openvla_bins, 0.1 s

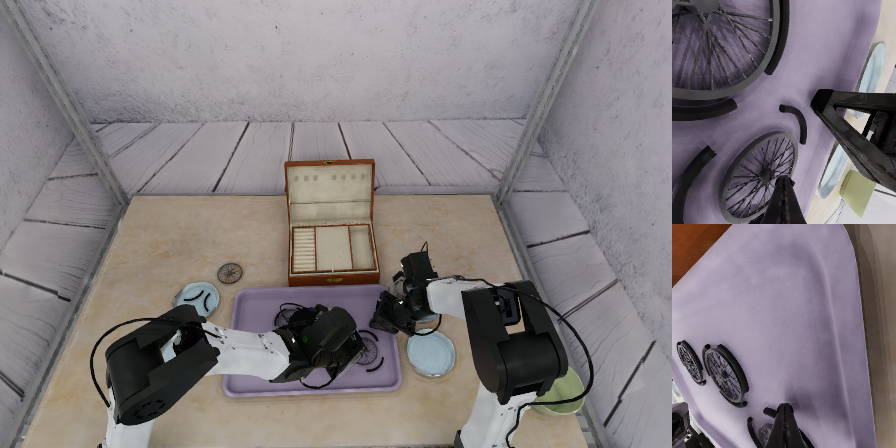R 88 233 928, -58 43 70, 78 55 31, 0. L 59 276 878, 61 18 77, 60 -74 -30, 0. Camera 869, 1 -66 -75

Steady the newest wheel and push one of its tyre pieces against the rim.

128 128 128 128 128 128 0 128 128 128 128 128 128 0
